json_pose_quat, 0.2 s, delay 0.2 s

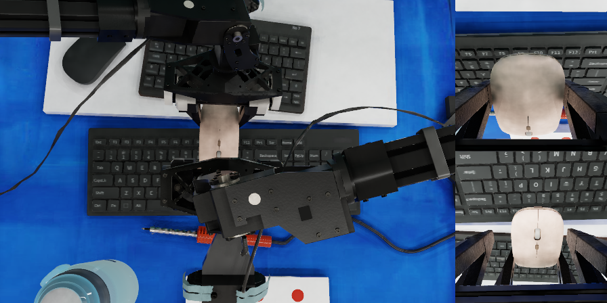R -65 -9 135, 27 0 -96, 0 100 -1, 62. L 28 -3 93, -26 2 -96, -2 -100 -1, 52. Camera -159 17 764, 20 -5 -98, 1 -100 5
{"right": {"position": [-0.065, -0.009, 0.135], "rotation": [0.135, -0.001, 0.991, -0.002], "gripper": 0.062}, "left": {"position": [0.028, -0.003, 0.093], "rotation": [0.008, -0.991, 0.009, 0.134], "gripper": 0.052}}

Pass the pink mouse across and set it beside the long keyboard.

{"right": {"position": [-0.065, -0.009, 0.134], "rotation": [0.135, 0.000, 0.991, -0.003]}, "left": {"position": [0.033, -0.007, 0.103], "rotation": [-0.006, -0.991, 0.002, 0.133], "gripper": 0.037}}
